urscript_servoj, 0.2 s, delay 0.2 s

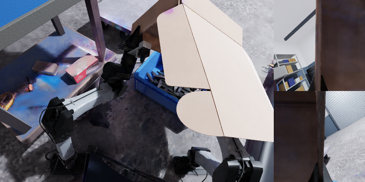R joints -5 64 45 37 4 32, 382 -354 412, 93 -15 32, 5 -84 -53, 5. L joints -45 106 86 62 -15 56, 399 -28 500, 69 -32 64, 9 -85 -52, 7. Camera -92 -16 884, 51 -1 -86, 0 -100 1
servoj([-0.0828, 1.1142, 0.7880, 0.6545, 0.0755, 0.5655]) # right
rq_move(240) # right
servoj([-0.7920, 1.8537, 1.4967, 1.0867, -0.2659, 0.9747]) # left
rq_move(237) # left

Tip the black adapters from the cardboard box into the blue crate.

servoj([-0.0573, 0.9054, 0.8004, 0.0998, -0.0325, 0.6159]) # right
rq_move(255) # right
servoj([-0.9395, 1.6020, 1.3694, 0.7006, -0.6732, 1.0354]) # left
rq_move(255) # left
